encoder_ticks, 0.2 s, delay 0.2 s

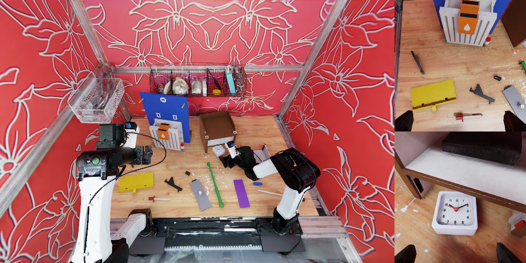R joints 25 104 32 42 -9 -5, 377 -107 45, 72 49 -50, 56 -83 0, 84. L joints 2 56 85 -80 4 6, 207 300 330, 63 -5 -78, -8 -100 0, 93. Camera -153 63 862, 66 0 -75, -1 -100 -1
2330,3233,2411,2531,1945,1993,84,2076,2687,3015,1132,2097,2112,93

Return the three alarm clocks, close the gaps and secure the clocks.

2327,3245,2407,2546,1932,1981,85,2076,2687,3015,1132,2097,2112,93
